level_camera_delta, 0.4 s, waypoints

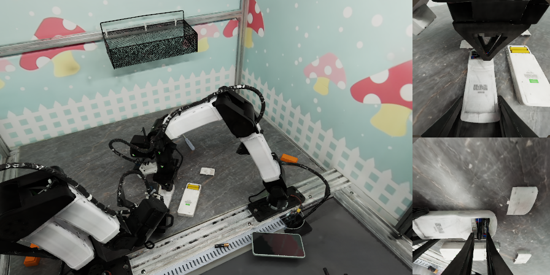R -139 724 629, 2 100 1, 18 -1 98, 18. L -166 746 537, 13 56 82, 99 1 -16, 52. Camera 759, -1 63 78, 100 1 0

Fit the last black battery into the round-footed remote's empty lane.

R502493499499499500499 L500500500500500500460
